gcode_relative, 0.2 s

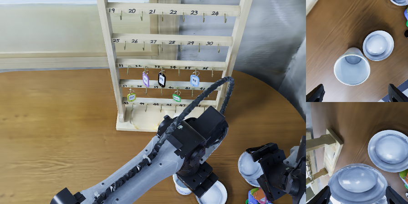R 321 -241 101, 54 34 -77, -67 -38 -64, 80. L 291 -71 126, 10 -12 -99, -72 -69 1, 93. Camera -2 -2 947, 51 2 -86, 1 -100 -2

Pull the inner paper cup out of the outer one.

T1 G91 G1 X2.9 Y-1.4 Z2.1 A2.6 B-1.9 C0.2 S75.2
T2 G91 G1 X-0.3 Y-0.2 Z-0.5 A-0.1 B-0.1 C0.0 S93.1
